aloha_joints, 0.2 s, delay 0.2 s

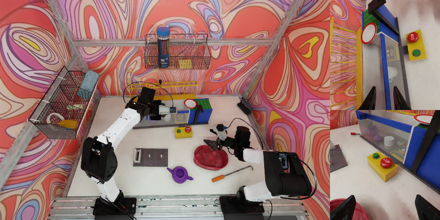R joints -3 86 25 28 -53 -26, 329 -190 113, 55 76 -33, 81 -59 -1, 82. L joints -24 100 89 -34 21 71, 417 57 233, 45 -59 -67, -82 2 -58, 27. Camera -118 65 891, 64 -1 -77, -1 -100 0
[-0.418, 1.743, 1.550, -0.597, 0.370, 1.239, 0.29, -0.058, 1.503, 0.444, 0.485, -0.928, -0.458, 0.90]

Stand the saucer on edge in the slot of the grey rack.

[-0.532, 1.779, 1.607, -0.481, 0.259, 1.508, 0.29, -0.058, 1.503, 0.444, 0.485, -0.928, -0.458, 0.90]
